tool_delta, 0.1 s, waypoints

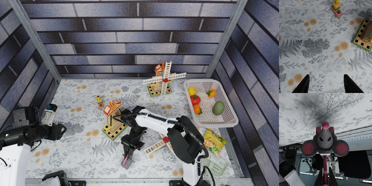R -60 773 239, -33 71 -62, 87 -2 -50, 7. L -383 668 336, 10 82 56, 98 0 -18, 57. Camera 874, 0 77 64, 100 0 0

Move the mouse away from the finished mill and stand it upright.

R508497507502500499493 L500500500500499500499
